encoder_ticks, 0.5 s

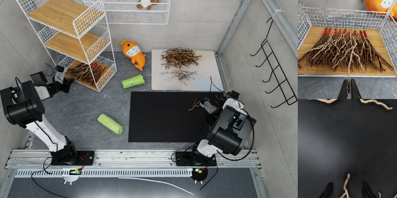R joints -33 82 41 -45 -9 -62, 201 -400 29, 14 10 -99, 49 -87 -2, 38. L joints 27 105 49 13 48 31, 426 379 86, 78 -44 -45, -47 -88 5, 4. Camera -173 -47 891, 51 -2 -86, 0 -100 3
1673,2982,2510,1538,1943,1348,38,2350,3244,2610,2198,2589,2404,4

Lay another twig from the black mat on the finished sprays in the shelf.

1680,2997,2484,1577,1969,1358,38,2284,3395,2739,2304,2499,2329,0
